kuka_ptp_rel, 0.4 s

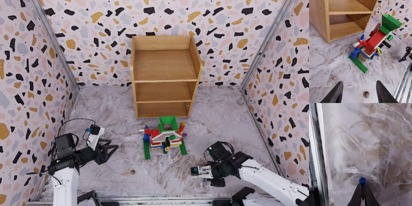R joints 31 59 27 -45 -14 -55, 122 -194 31, 3 25 -97, 100 -4 2, 5. L joints 22 47 34 -43 64 33, 219 232 194, 57 -73 -38, -64 -68 34, 50. Camera -127 69 883, 64 -3 -77, -2 -100 2

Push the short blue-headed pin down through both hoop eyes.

R: GRIP(0.0)
L: GRIP(49.9)
